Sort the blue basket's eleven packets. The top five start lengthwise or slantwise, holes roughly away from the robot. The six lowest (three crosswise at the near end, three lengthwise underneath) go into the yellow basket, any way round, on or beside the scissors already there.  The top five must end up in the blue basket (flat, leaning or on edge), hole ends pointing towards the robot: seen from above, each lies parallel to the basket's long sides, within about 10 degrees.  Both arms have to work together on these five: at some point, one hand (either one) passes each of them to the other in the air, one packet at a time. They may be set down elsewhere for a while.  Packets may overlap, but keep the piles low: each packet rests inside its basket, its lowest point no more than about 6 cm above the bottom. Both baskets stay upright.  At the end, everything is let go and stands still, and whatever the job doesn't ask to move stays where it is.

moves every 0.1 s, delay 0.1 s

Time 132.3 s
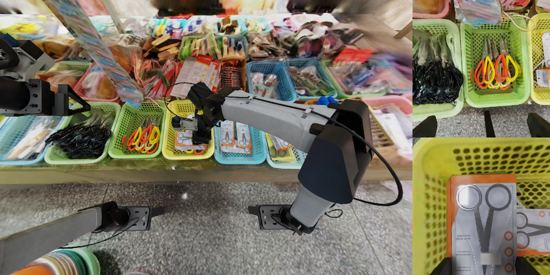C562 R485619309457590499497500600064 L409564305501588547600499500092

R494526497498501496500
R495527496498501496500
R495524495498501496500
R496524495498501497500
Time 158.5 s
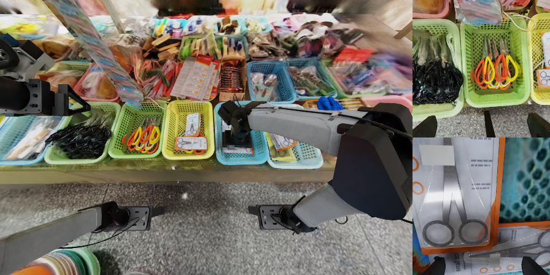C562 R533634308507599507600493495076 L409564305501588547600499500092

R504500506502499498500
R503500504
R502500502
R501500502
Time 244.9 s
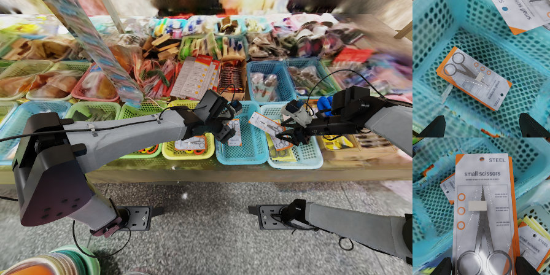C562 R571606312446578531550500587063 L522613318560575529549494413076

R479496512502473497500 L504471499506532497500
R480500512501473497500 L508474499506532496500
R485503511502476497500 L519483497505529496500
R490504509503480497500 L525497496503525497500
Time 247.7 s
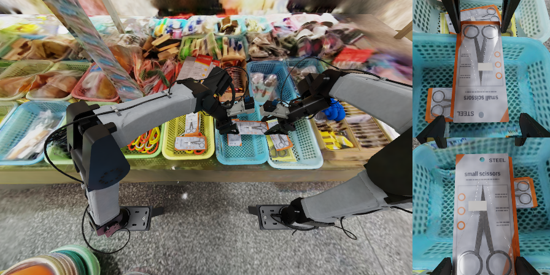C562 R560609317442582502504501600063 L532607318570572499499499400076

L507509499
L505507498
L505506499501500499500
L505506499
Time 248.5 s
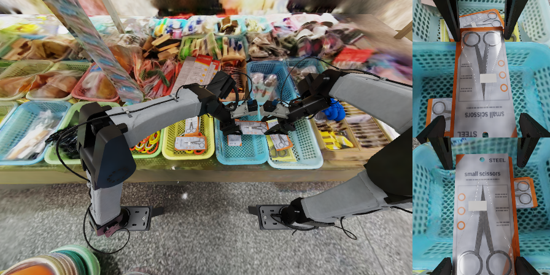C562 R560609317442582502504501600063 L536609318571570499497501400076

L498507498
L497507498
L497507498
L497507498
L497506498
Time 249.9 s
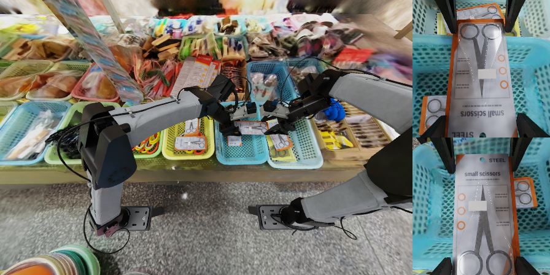C562 R560609317442582501504501600063 L536612318570571499498500400066

L500498500501501499488
L499497500500501499488
L499497500500501500494
L499497500500500500494
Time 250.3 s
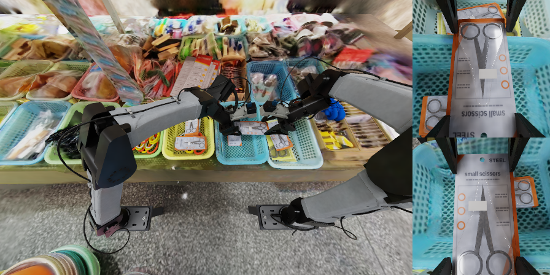C562 R560609317443582501504501600063 L536612318571571499499500400064

L500496500500500499494
L500497500500500500504
L500497500
L500497500
L500497500
L500497500
L500497500
L500496501
L500497501
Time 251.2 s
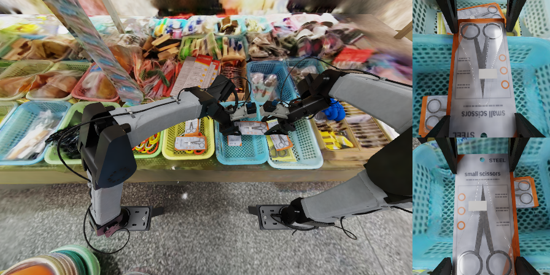C562 R560609317442582501504502600063 L536612318570571499499500400064

L500497501
L501498501
L501498501
L501498501
R501499500500500500514 L501498501
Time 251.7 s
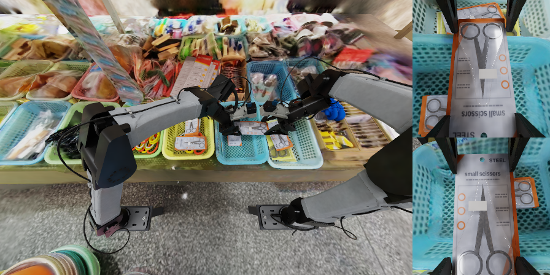C562 R559609317442582501504502600063 L536612318570571499499500400064

R501499500500500500513 L500498501
R501500500500500500507 L501498501
L501497501
L501497501
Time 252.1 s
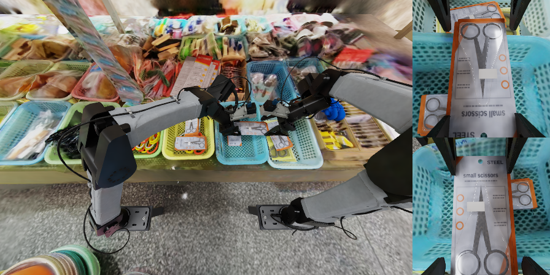C562 R559609317442581501504501600075 L535612318570572498499499400064

R501501499 L501498501
R509494499 L501498501
R517487499 L501498501
R523486499502506500500 L501498501
R527490499503512500500 L501498501
R524494494502518500500 L501497500500497499500
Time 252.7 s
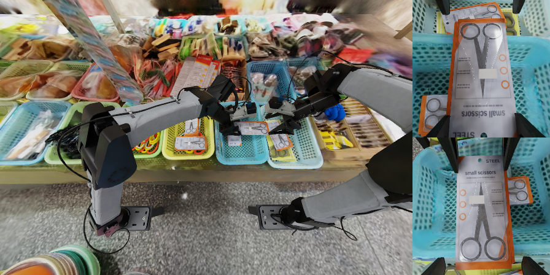C562 R565605317442581504509502600075 L536612318570571499499500400064

R520495489503522501500 L501496500500493499500
R518496487501525502500 L499496498499487500500
R518498486499527503500 L496498495497483501500
R518500486499527503500 L496498493496478502500
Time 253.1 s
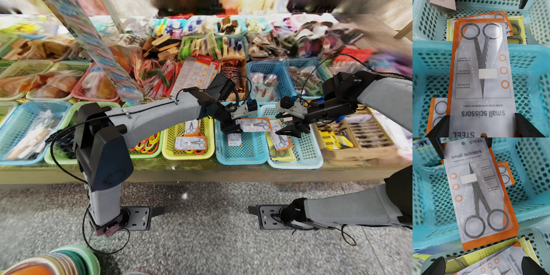C562 R572604316445580522531495595075 L537609319573568507507503400064

R518501485499528503500 L495499494495475502500
R519501485499528503500 L494502496494472502500
R519501485498528503500 L493503498494470502500
R520503486498528503500 L492506499494469502500
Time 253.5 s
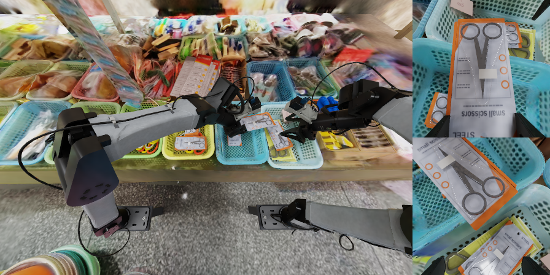C562 R578603314452578540555492583075 L538605318571567522529501404064

R521505486498529502500 L492507500495469501500
R522511485498529501500 L491508501496469501500
R522517485497529501500 L490509502497468501500
R521529485497530501500 L489508502497468501500
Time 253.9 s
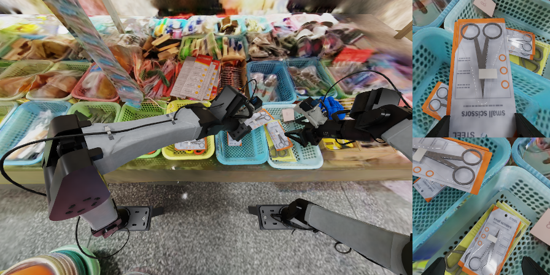C562 R584604312464576554575489565075 L539605317564567537552497415064

R520539486497530501500 L489507502498467500500
R517544484495529502500 L489506502499467500500
R517544485495528502500 L488506503499467499500
R515537486495525502500 L488508504500467500500
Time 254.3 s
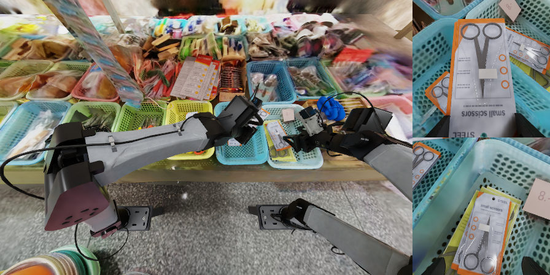C562 R589614311478574564589488544075 L539606315553567552573495432064

R513532487496521501500 L489509505500467499500
R509521489497515500500 L491516507501467499500
R506513490497510500500 L492530507501467500500
R505507492497507499500 L491547506501467502500
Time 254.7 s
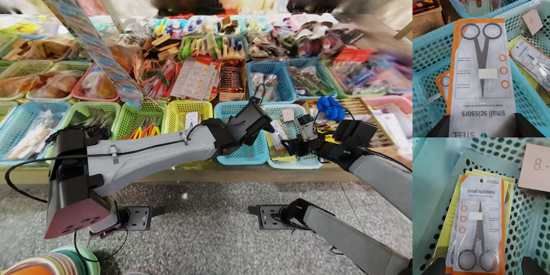C562 R591621309487575565595491531075 L539605315539565565589492455064

R505505494498505499500 L490555505501467502500
R504506494499504498500 L490553505502469501500
R503505494499503498500 L490546505503470500500
R502505495499503499500 L490531505504477500500
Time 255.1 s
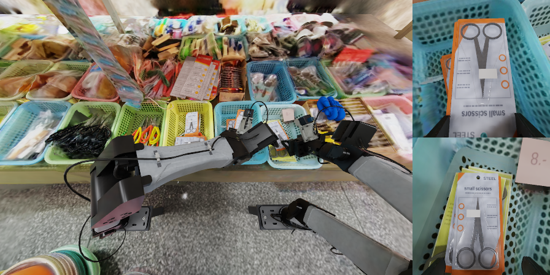C562 R592622309489575565595490528075 L538619315519567572598493480064

R502503497 L491526504504480500500
R501502498 L492525503504482501500
L493523503504486502500
L492527501503491503500
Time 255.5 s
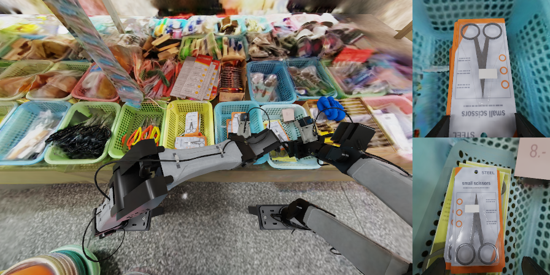C562 R592622308490576564596490526075 L538623316510565575599490496064

L492527501503494504500
L492527501503495505500
L490530500502496507500
L490531499502497507500
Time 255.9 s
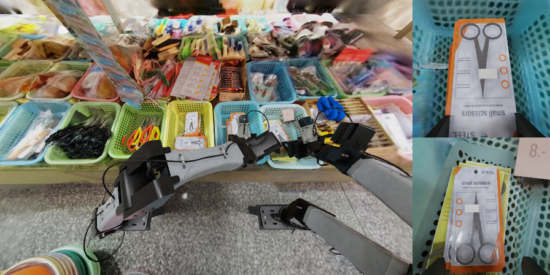C562 R592622308490576564596490526075 L538625316509564576599488498064

L490531499502497507500
L488531498501497508500
L486534497501497509500
L486534497501497509500
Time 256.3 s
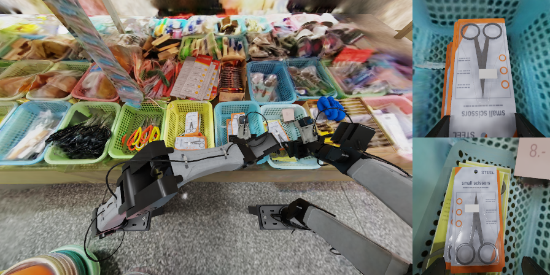C562 R592622308490576564596490526075 L539626317510564576599486498064

L486531497501497509500
L486530497501497509500
L486528497501497508500
L486528497501497508500
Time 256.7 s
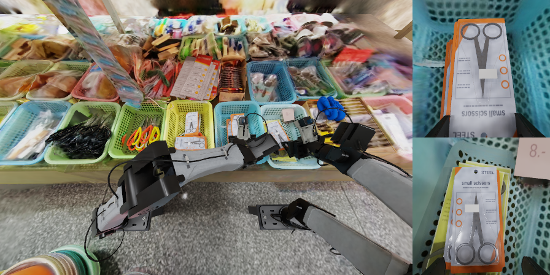C562 R592622308490576564596490526075 L539627317510564576599486498064

L486528497501497509500
L486527497501497509500
L488523498501498507500
L492514498501499505500
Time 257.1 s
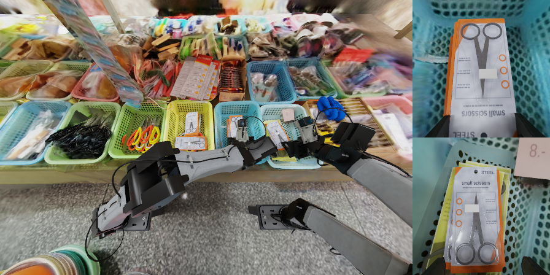C562 R592622308490576564596490526075 L536633316505564577600492500064

L497503500
L501497501
L501497501
L501498500
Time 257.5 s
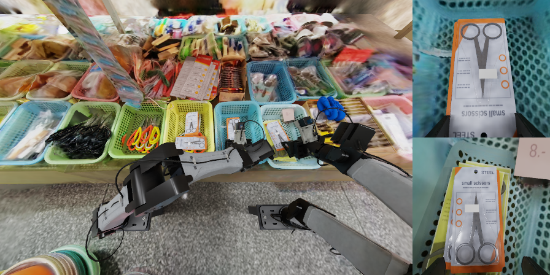C562 R592622308490576564596490526075 L535635316503563577600494501064

L502498500
L502498500
L502498500
L502498500
L501499500
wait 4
R496507500498499501500 L501499500499500500514
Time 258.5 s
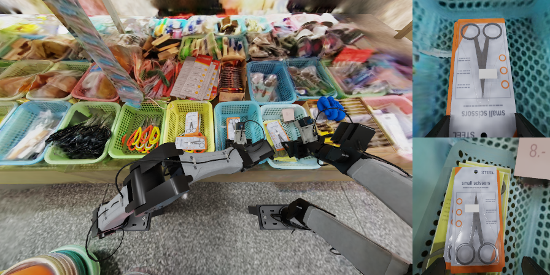C562 R592622308490576564596490526075 L535634316503563577600494501064

R492513499497499503500 L501499500499500500513
R493519499496499503500 L501499500499500499507
R494522498496499503500
R497519498497499503500 L501493500500500499500
